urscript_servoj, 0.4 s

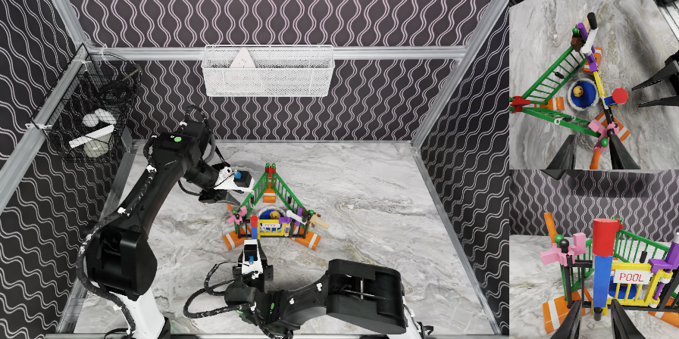R joints 79 120 55 43 77 19, 240 68 118, 100 2 -6, 2 -100 4, 28. L joints -14 101 99 -76 41 90, 320 108 232, -1 -66 -75, -95 25 -20, 33. Camera -125 56 891, 63 1 -78, 0 -100 -1
servoj([1.3822, 2.0951, 0.9545, 0.7560, 1.3465, 0.3337]) # right
rq_move(177) # right
servoj([-0.2494, 1.7685, 1.7249, -1.3259, 0.7074, 1.5737]) # left
rq_move(164) # left

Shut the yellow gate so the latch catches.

servoj([1.3454, 1.7766, 0.6354, 0.7095, 0.9435, 0.3567]) # right
rq_move(174) # right
servoj([-0.3007, 1.8158, 1.6277, -1.3578, 0.8013, 1.5148]) # left
rq_move(163) # left
